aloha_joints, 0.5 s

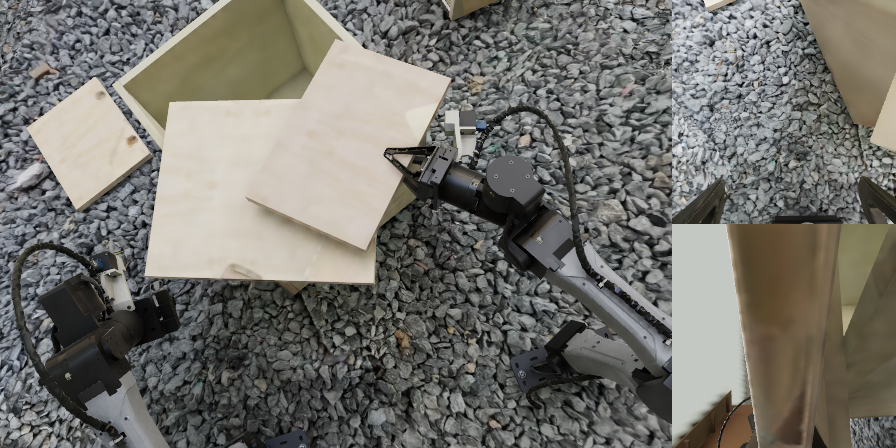R joints 24 68 65 2 -20 91, 342 -96 413, 73 69 -2, -2 0 -100, 17. L joints 13 78 99 -85 5 12, 273 357 318, 45 1 -89, 0 -100 -1, 93. Camera -7 -4 1191, 34 2 -94, -30 -95 -13
[0.224, 1.356, 1.726, -1.484, 0.094, 0.210, 1.00, 0.420, 1.182, 1.130, 0.032, -0.341, 1.581, 0.19]

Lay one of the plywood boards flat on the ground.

[0.224, 1.356, 1.726, -1.484, 0.094, 0.210, 1.00, 0.320, 1.121, 1.126, -0.004, -0.350, 1.584, 0.00]
